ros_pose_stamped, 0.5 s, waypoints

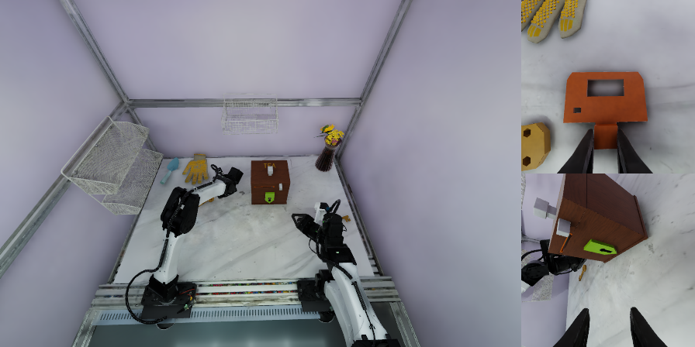R 245 -214 155, 74 51 -44, -8 -59 -81, 39. L 486 140 25, 50 32 -80, 48 -88 -5, 21. Camera -109 -49 904, 63 -2 -78, -3 -100 0
right_pose: {position: {x: 0.2447, y: -0.2140, z: 0.1549}, orientation: {x: -0.822, y: 0.216, z: -0.343, w: 0.400}}
right_gripper: {position: 0.0391}
left_pose: {position: {x: 0.4862, y: 0.1403, z: 0.0247}, orientation: {x: -0.922, y: -0.226, z: -0.297, w: 0.102}}
left_gripper: {position: 0.0214}

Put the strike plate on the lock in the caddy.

right_pose: {position: {x: 0.2447, y: -0.2140, z: 0.1548}, orientation: {x: -0.822, y: 0.216, z: -0.342, w: 0.400}}
right_gripper: {position: 0.0397}
left_pose: {position: {x: 0.3444, y: 0.1039, z: 0.1156}, orientation: {x: -0.931, y: -0.133, z: -0.337, w: 0.048}}
left_gripper: {position: 0.0149}
